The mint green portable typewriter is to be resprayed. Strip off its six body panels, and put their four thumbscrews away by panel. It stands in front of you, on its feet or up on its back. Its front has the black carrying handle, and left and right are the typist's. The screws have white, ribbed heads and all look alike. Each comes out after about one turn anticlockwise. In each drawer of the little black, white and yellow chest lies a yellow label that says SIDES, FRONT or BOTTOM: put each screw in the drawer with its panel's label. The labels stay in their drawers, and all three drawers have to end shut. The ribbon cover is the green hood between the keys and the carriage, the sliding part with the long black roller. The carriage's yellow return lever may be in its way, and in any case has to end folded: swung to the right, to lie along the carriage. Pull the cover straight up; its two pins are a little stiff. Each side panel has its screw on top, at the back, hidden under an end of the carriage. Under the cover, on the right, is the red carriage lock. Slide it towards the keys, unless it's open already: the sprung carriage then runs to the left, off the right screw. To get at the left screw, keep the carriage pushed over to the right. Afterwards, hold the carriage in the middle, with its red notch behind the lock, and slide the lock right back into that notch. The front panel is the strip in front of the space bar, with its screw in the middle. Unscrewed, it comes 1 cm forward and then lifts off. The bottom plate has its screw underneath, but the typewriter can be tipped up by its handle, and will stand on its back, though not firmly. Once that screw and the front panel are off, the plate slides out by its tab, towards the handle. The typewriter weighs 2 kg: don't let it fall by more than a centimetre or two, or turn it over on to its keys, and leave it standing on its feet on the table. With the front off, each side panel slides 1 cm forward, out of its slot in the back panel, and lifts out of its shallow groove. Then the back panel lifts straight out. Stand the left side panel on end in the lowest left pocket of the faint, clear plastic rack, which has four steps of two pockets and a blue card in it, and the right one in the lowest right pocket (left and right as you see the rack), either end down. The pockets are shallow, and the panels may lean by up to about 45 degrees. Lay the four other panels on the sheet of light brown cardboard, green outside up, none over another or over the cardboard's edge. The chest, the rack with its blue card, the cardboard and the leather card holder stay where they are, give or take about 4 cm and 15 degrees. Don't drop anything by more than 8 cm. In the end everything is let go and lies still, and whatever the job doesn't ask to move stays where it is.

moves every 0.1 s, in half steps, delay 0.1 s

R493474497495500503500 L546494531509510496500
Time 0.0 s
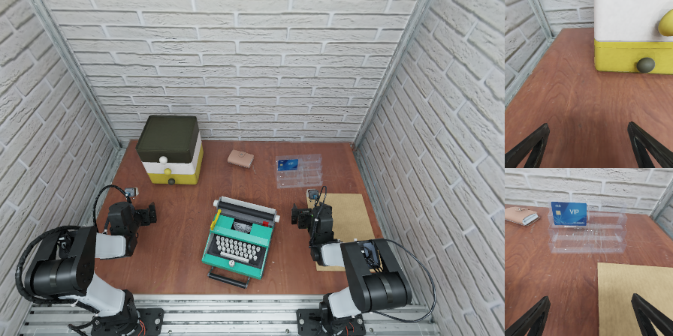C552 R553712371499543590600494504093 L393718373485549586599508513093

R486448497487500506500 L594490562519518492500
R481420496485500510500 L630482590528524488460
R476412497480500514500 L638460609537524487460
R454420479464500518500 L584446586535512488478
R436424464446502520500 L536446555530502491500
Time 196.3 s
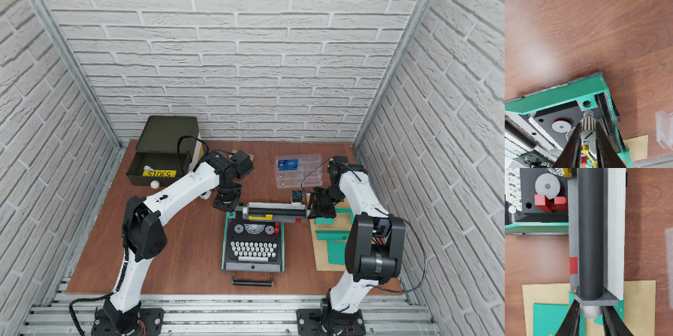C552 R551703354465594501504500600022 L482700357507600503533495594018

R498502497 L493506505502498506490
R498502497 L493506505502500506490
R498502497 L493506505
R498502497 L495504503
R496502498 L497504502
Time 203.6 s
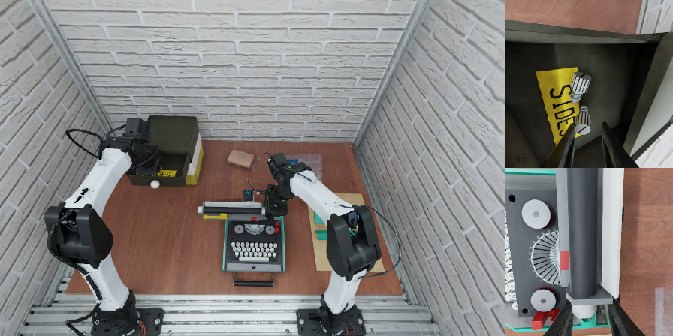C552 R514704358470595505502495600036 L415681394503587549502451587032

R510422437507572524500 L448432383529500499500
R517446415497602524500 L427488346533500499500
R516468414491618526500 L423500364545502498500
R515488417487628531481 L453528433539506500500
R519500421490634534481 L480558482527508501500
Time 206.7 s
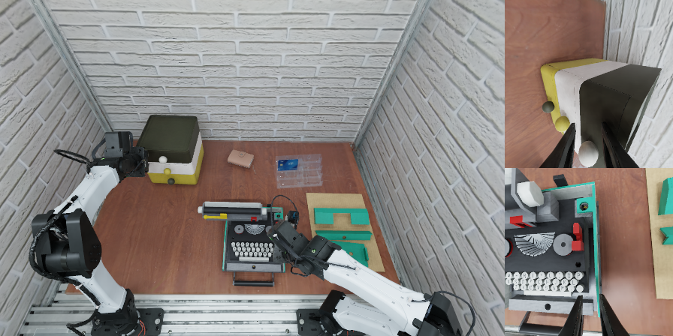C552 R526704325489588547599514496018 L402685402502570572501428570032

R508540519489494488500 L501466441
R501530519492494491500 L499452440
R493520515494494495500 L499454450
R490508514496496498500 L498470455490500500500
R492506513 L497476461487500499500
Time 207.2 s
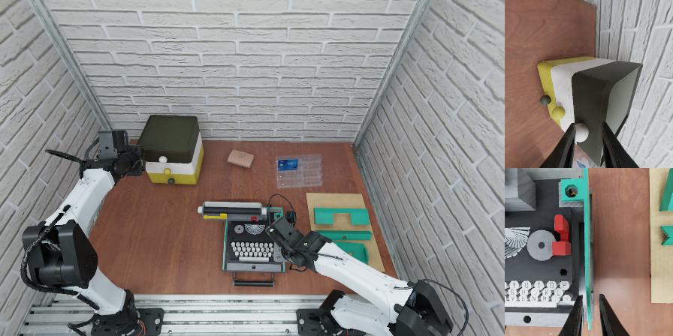C552 R529711327497592540600505497018 L402677398503566575502425566032

R492502513497498499500 L497476463489500498500
R490498514 L497478463490500500500
R489502515497500499500 L497488463490500500500
R488504518496500498500 L497496463490500500500
R488502518 L496498466492500498500
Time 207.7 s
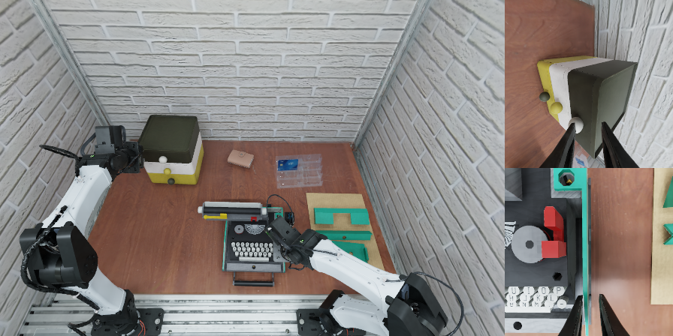C552 R529714327500593536600501498018 L403673398503567574501426567032

R488498521497500499500 L496494469493500500500
R488496521 L496494469493500500500
R486494519 L496494469493500500500
R489492515 L496492473
R487490514 L496494481
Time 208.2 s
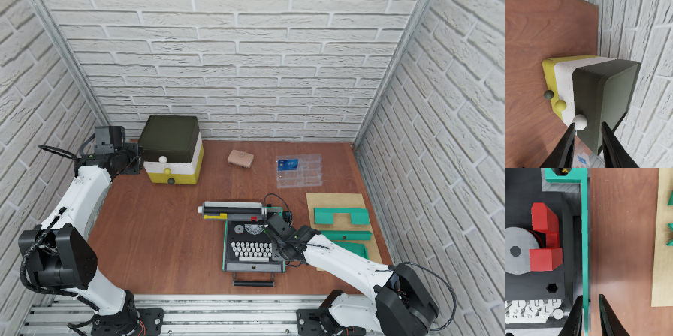C552 R529716328503594533600498498018 L403673395503569573501427569032

R487490514 L498500490
R487490514 L498506497
R489490512 L497504499
R491490511 L497502502
R494494509 L497502502
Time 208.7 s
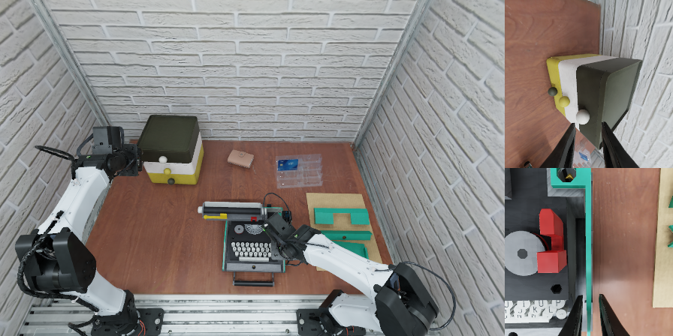C552 R528716329501594534600499498018 L403673393504570572502428570032

R496498505 L497502502
L497502502
L498502504
hold
hold
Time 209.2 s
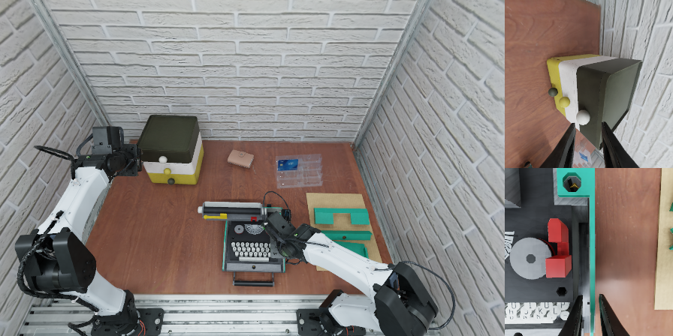C552 R528715329501594534600500498018 L403673393504570571502428570032

hold
hold
hold
R500498500499500498483
R500498500499500498483
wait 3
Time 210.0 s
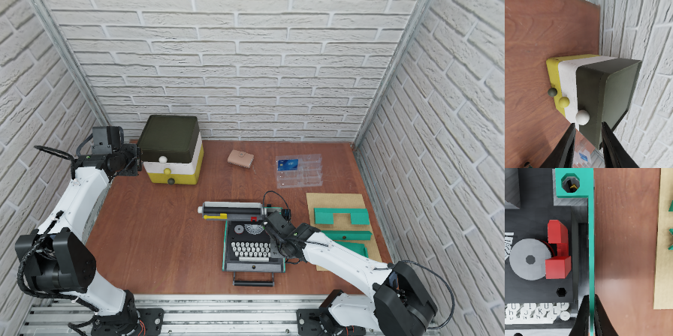C552 R528715330501594534600499498004 L403672393504570572502428570032

hold
R502500489
R501500477
R502500479
R504500481
R506488488
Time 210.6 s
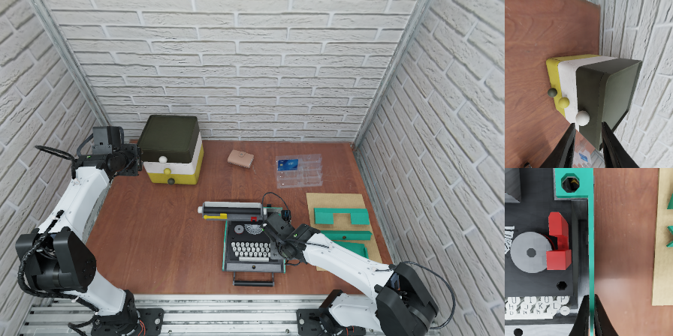C552 R528715328502594534600499498004 L403673393504570572502428570032

R510472490
R519446492
R524422493
R522440492
R521472488
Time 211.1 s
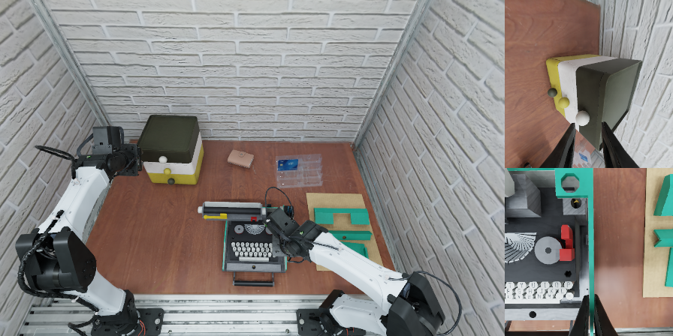C552 R528705329499593536600502498004 L403673393504570572502428570032

R519502482493498493498
R516508484494498495498
R509506489
R507506493
R505506494
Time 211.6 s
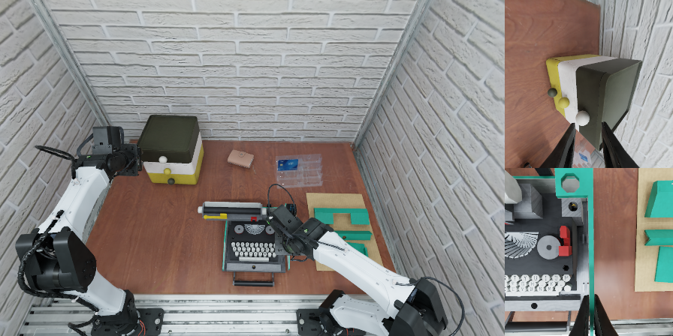C552 R530703328501594534600500498004 L403673393504570572502428570032

R505504494
R507506495
R505504497
R502504499
hold
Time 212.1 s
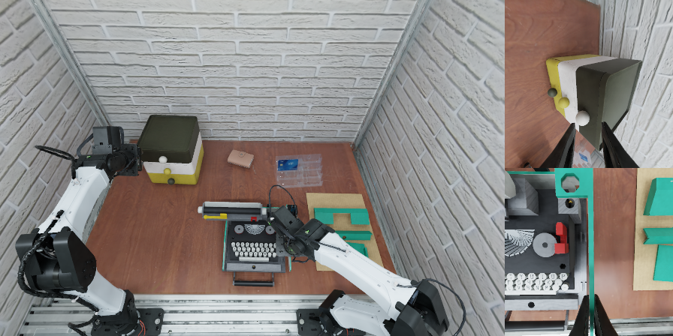C552 R531704327501594534600500498004 L403673393504570572502428570032

hold
R485470520515520521498 L545492476509508499500
R474438540530540543498 L589486453518516497500
R463406559542558561498 L626480430524522496500
R455388575552568571498 L642460421531524496500
R450378583555574576498 L634450429537522494500
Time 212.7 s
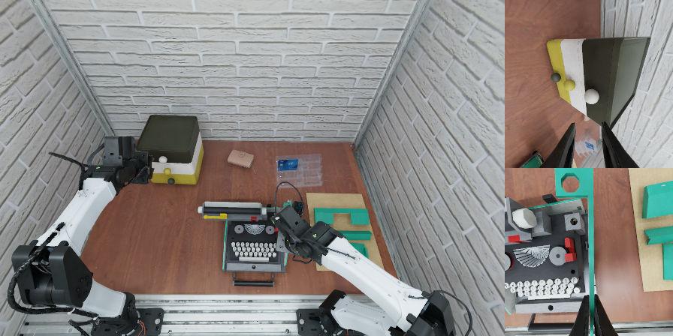C552 R529697330492589544597517484004 L417674386511566574508425566032

R452374589556576578498 L626458432535518495500
R449372591558576584498 L624470433533518494500
R450368596560576587498 L624472433533516494500
R447376602560572594498 L620470434531516493500
R444384609559568600498 L618466435533514492500
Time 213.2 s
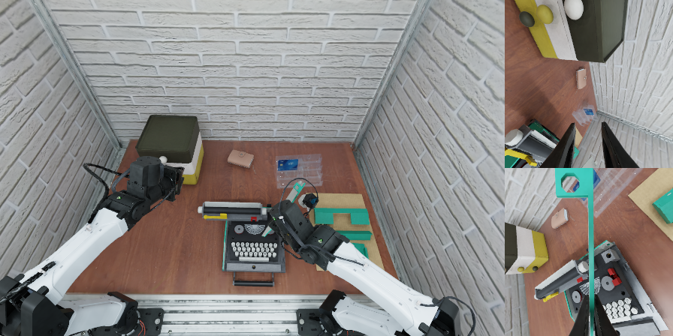C552 R521681343483567573568561460004 L446668371528550582517414547032

R440408617557558607498 L616464436533514492500
R438428618557550611498 L615466435533514492500
R435438620558540615498 L615468442534514493500
R433430622561536620498 L618470450536514492500
R454422588552526596498 L600484487534512493500
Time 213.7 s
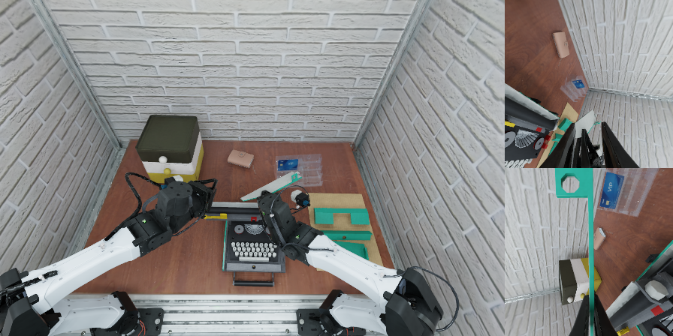C552 R509677362482535592515593467004 L475662357545533583520406527032

R476416550542516571498 L582500516531510496500
R496414519532510546498 L540500523525504497500
R505432511523508530498 L516492513518502497500
R505454507516506520498 L500484500512500496500
R503464505511506516498 L496488498509500499500
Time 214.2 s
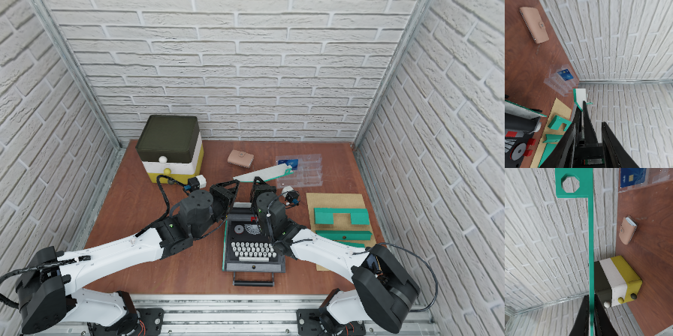C552 R505671371482515597484597482004 L489662358551521583519403513032

R504474502508504512498 L493498497
R501484502505502507498 L493502497
R500490500 L495504496
R500494500 L495502496
R500496500 L495496496
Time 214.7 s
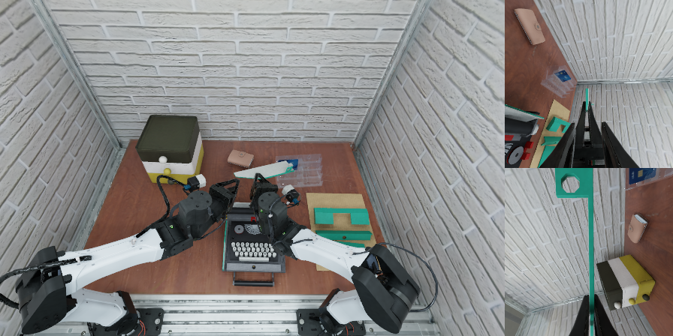C552 R505667371483510598478597487004 L488662358551519584519402510032

L496494498
L499496498
L500498500
hold
hold
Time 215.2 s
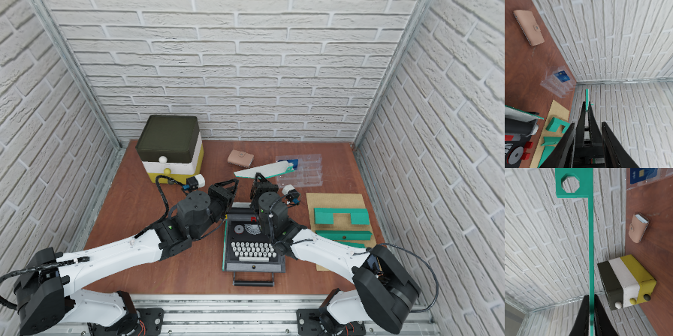C552 R505667371484509598477597487004 L488661358551518584519402510032

L513506518498500501500
L522510531498500504500
L524510535
L524504535497502502500
L522496528
L522492528
L525498529498504501500
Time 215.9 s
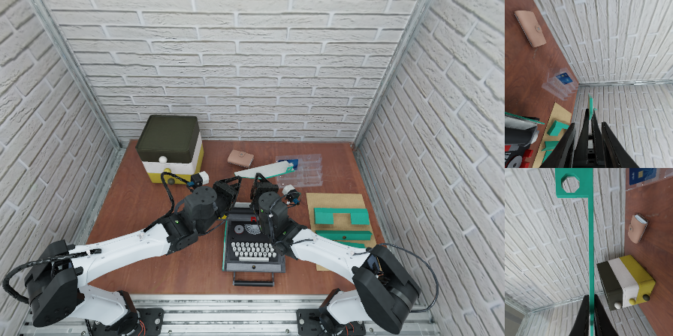C552 R506667371484510598478597487004 L490663362550521584521403511032

L522504528
L523502526
L518500519
L518498519
L518496522
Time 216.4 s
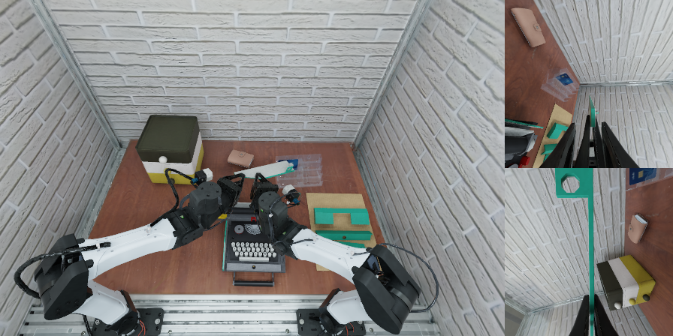C552 R505667371484510598478597487004 L492665365550522584522403512032

L516496520
L516496520
L517496517
L514492517
L513494515
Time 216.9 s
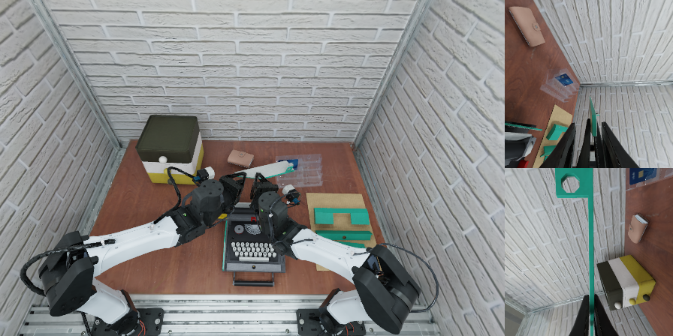C552 R505667371484510598478597487004 L494665367550522584523403512032

L512494514
L512494511
L512492511
L512492511
L508494509
L503498505
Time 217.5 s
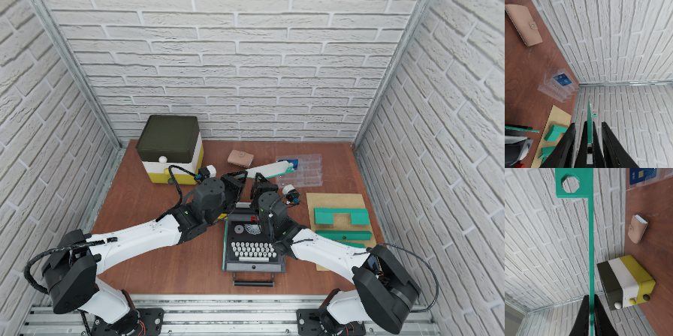C552 R505667371484510598478597487004 L495664369551522584522403512032

hold
hold
hold
hold
hold
L500500500498500501468
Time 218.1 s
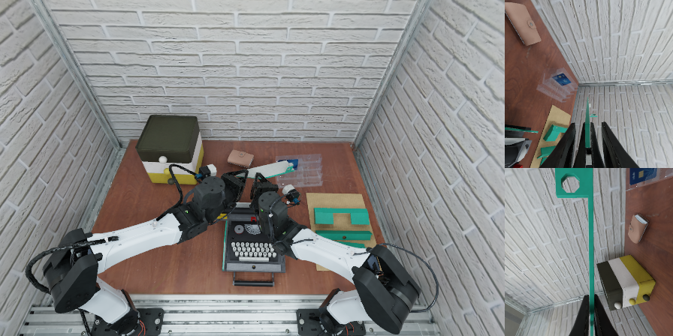C552 R505667371484510598478597487004 L495664369551522583522403512032

L500502500498500501468
L500502500498500501488
hold
hold
hold
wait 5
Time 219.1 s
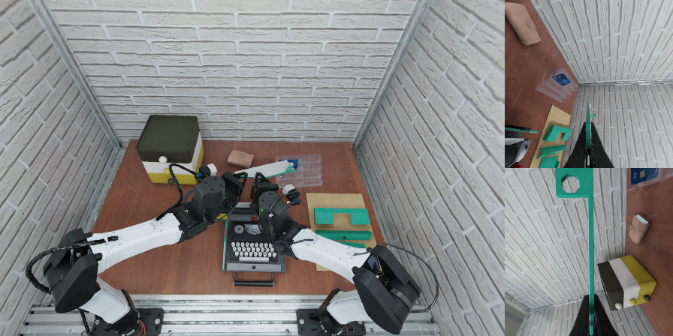C552 R506667371484509598477597487004 L495664369551522583522403512004

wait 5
R500502500500500500521
R500502500500500500521
R500502500500500500516
L500494500
L500490500
L500490500
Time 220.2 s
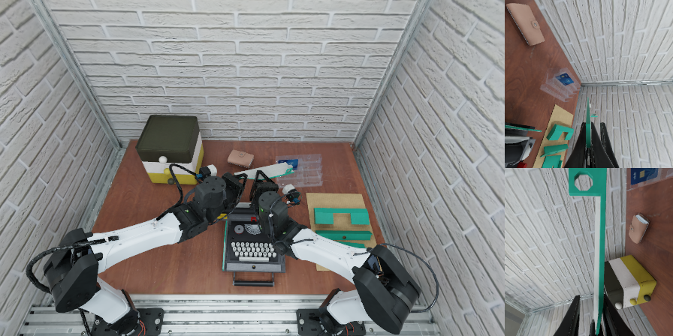C552 R506667371484509598477597487024 L495666369551524583524404513003

R506498457503500498500 L501492502
R516496414508498497500 L501490502
R525496417515494465540 L500490500
R535494452523494438540 L500492500
R534502493529494405532 L500494500
R530518508530490382511 L500496500
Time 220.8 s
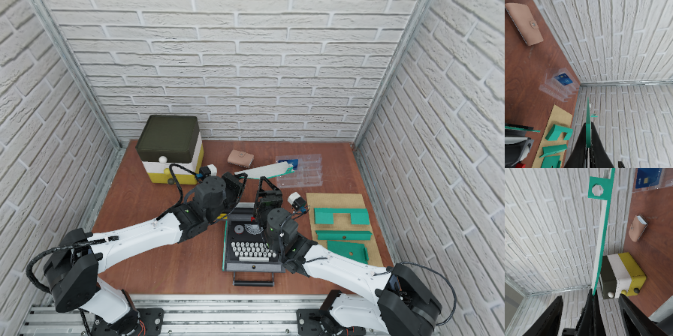C552 R508665360480504598493600494066 L495665369551523583523403513003

R526516509532484371506 L508486504516520520498
R520508508534478367500 L516476509533540540498
R516504506537476367500 L524466513547556557498
R512508504539476366500 L534456510556566566498
R509514503540476365500 L541460503558574574498
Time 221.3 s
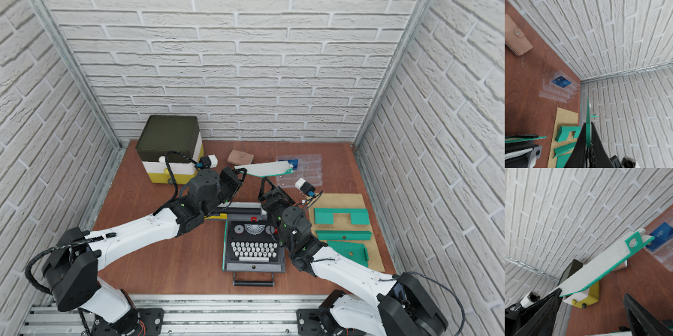C552 R516667363476503597563577513074 L495661372559520578538407495003

R509512503545476364500 L544476496556576581498
R511510502549476367500 L541490493555578583498
R511508502551476370500 L540500492554578584498
R510504500554476370500 L538506488552578586498
R508502502554474370500 L534512486550578587498
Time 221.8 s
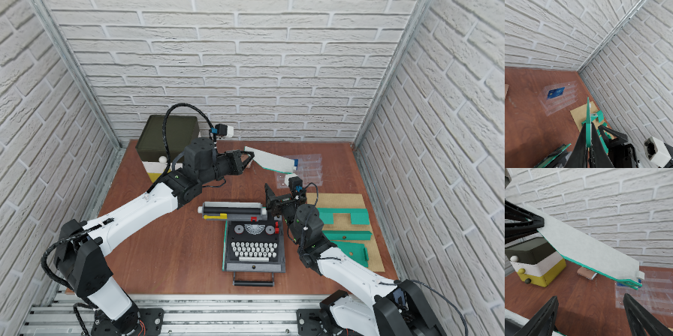C552 R521669365468503595595503532074 L501648377578524557558440445003

R501502497540480407500 L527516483550578587498
R493500493525484441500 L521522481549578588498
R489502491512488472500 L507540475529558567498
R492502491506492488500 L497560468510538549498
R494504495502496496500 L488574462492522535498
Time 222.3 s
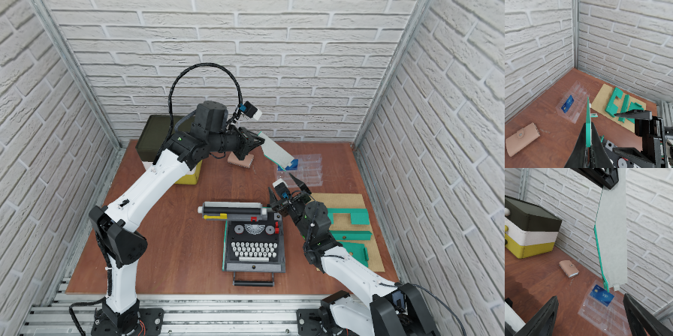C552 R522669366460502592581453536074 L508640381583541538546489412004

R497504495 L492554474490514521498
R499504496 L497534482494510512498
L501524487496508508498
L502516492496506505498
R500496500 L501512494
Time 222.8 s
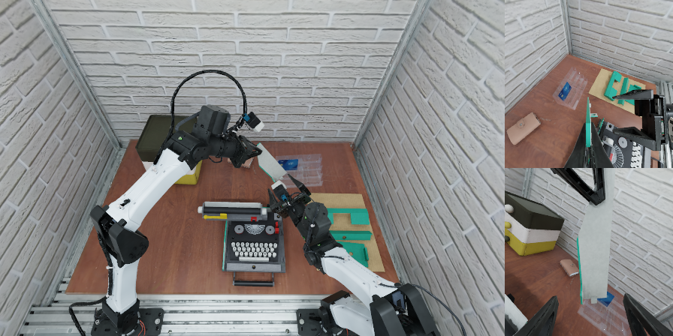C552 R522670365459503591579452537074 L506647377580551532541492409004

L501506497
hold
hold
hold
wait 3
R490502524499502498500
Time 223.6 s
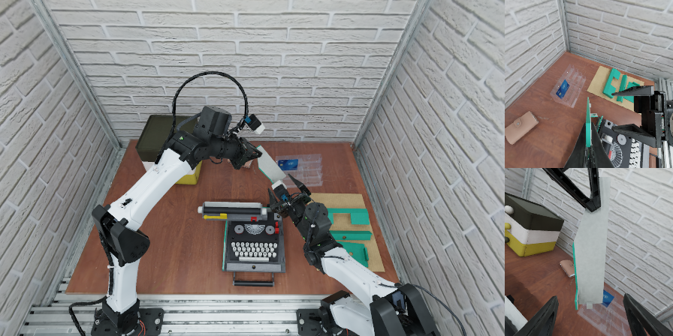C552 R522670365459502591580452536074 L506648376580552530539491409003

R484504543497502495500
R478504556497502495500
R481492550
R485486537502502496500
R488484532
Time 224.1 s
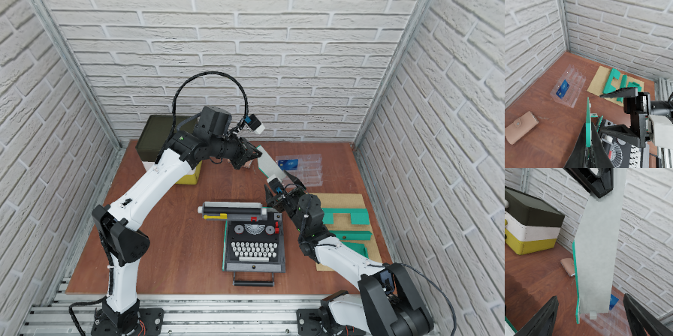C552 R519673372459506591579452538074 L506648376580552530539491409003

R487486531
R487494531
R489498527
R492494523
R493488522502500496500
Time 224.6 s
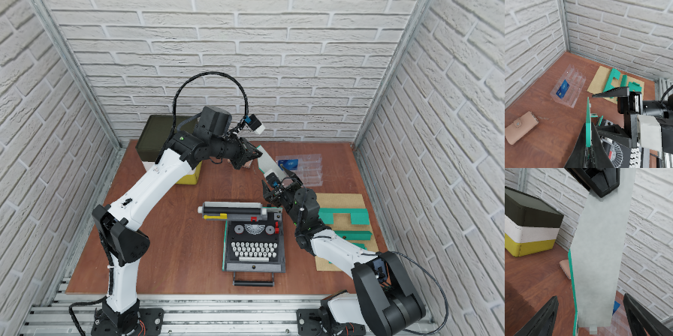C552 R517673376460507591579452539074 L507648377580552530539491409003

R492486523
R490490524
R492500523
R495504518
R496498512
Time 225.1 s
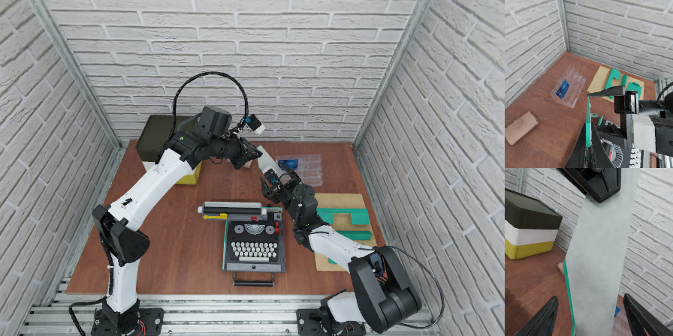C552 R516672379460507591579452538074 L507648377580552530540491409003

R498494511
R498494511
R498494511
R498496508
R499502506
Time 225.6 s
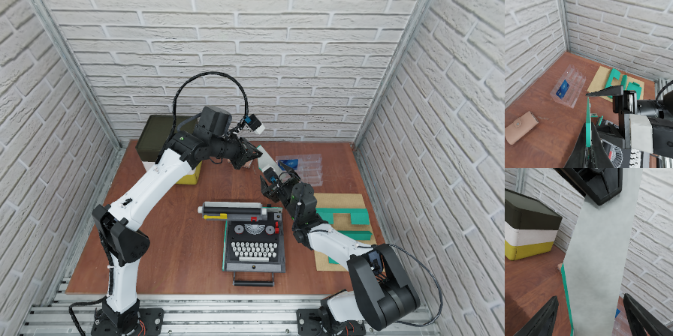C552 R516671380460506591579452538074 L507648377580552530540491409003

R499504503
R501506502
R501504502
hold
hold
R500502500498500501468
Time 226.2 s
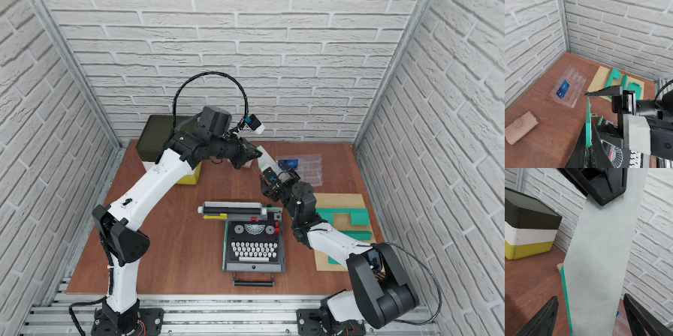C552 R516671380460506591578450538074 L507648377580552530540491409003

R500502500498500501468
R500502500498500501483
R500502500498500501491
R500502500500500500491
R500502500500500500491
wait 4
L503500501500500500521
L502498499500500500521
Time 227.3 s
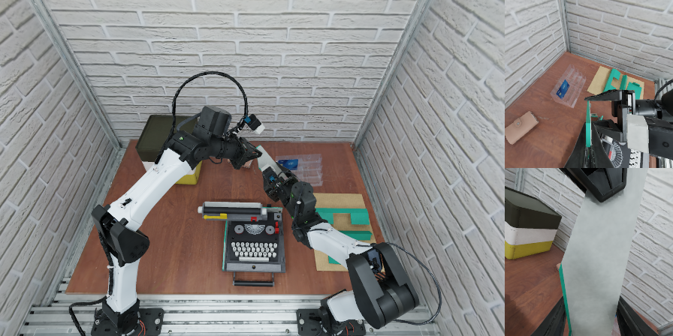C552 R516671381460507591578450538052 L506648377580552530540491409005

L502498499500500500515
R501496497
R501494497
R501494497
R501494497 L463482485502500499500
R502494499 L423464470506502498500
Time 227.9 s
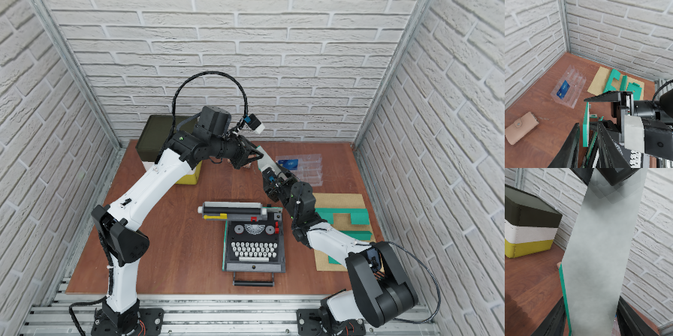C552 R516672381460508591578450538052 L506648376580552530540491409023

R502494499 L389502460506510513515
R502494499 L378542458511520526515
R541516513496510512490 L387606456505530543509
R581538529490518521490 L399658456499536554500
R612560542486524532490 L400678457495540559500
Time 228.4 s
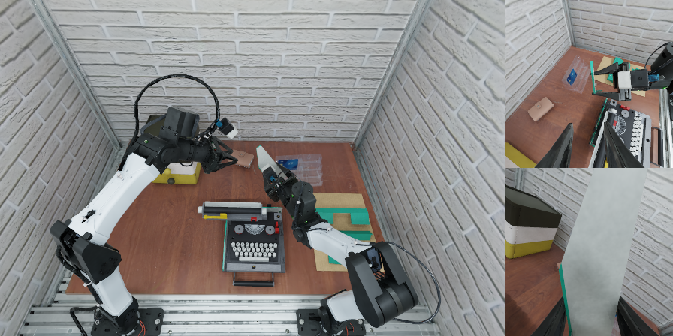C552 R518672381461507592580452537052 L485648371576557531537502407038

R618576547482526537490 L394672452495540559500
R608576544482522541490 L389654448498540557500
R604566542484520543490 L382642445503540557500
R606558544486520544490 L382640445503540557500
R606558544488520542490 L380644449501540558500
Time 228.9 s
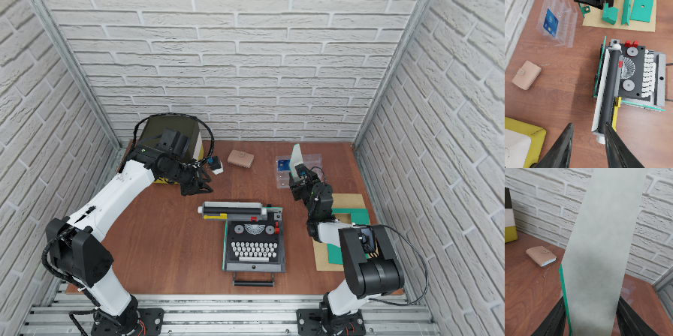C552 R545688391480514597594473523052 L464677364557580518516510402038

R603558548489520544490 L415606462499532544500
R604552552491520543490 L449564472498522528500
R563526539497512531490 L477528482497516514500
R526506523502504520490 L486520480494510509500
R496492512505498511490 L489522481490506507500
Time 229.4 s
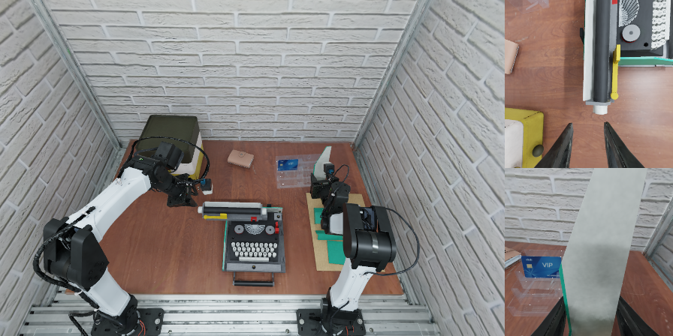C552 R567700398494520598600496507052 L453690361543589514501516401038

R490490510505496507490 L491522480490504507500
R490494510503496505490 L491520480489502505500
R491496508 L493518483491502504500
R493498507 L496510491494500502500
R495502503 L498506497
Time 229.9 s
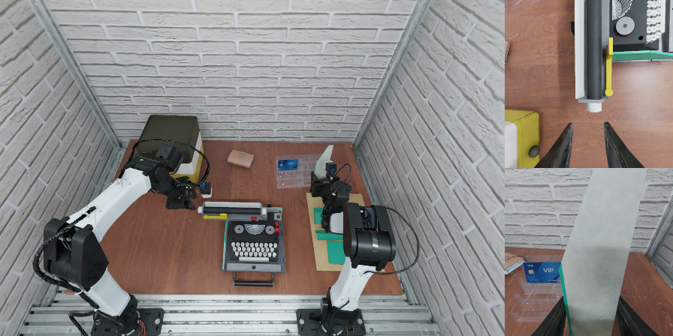C552 R567699399492518598600500508052 L452692359541591511498513401038

R496504501 L499504498
hold
hold
hold
hold
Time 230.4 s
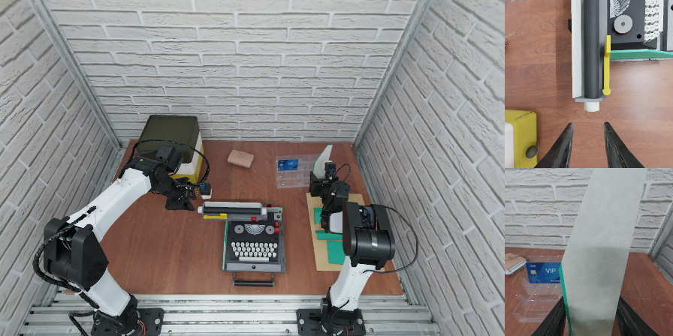C552 R566699400491518598600500509052 L451692358541591510498512401038

hold
R500510517 L507522500492500503500
R499518534497500499490 L513544501485500506500
R497522548 L516554499483498507500
R497522548494502499490 L517552500483498507500
R497518541 L518534497489500505500
R498518536494502499490 L519526499491500504500
